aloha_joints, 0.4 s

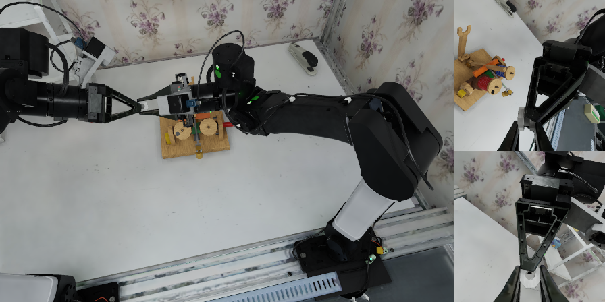R joints 36 94 59 33 -51 -47, 291 66 279, 6 100 -3, 71 -2 71, 21. L joints -14 84 80 -51 54 4, 291 91 279, 13 -86 -49, -65 -45 61, 17. Camera -115 -8 712, 52 -12 -84, -21 -98 0
[-0.242, 1.464, 1.388, -0.897, 0.938, 0.073, 0.18, 0.621, 1.646, 1.026, 0.572, -0.889, -0.824, 0.23]

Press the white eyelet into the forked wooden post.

[-0.232, 1.456, 1.390, -0.914, 0.944, 0.085, 0.00, 0.604, 1.623, 1.005, 0.571, -0.907, -0.825, 0.39]
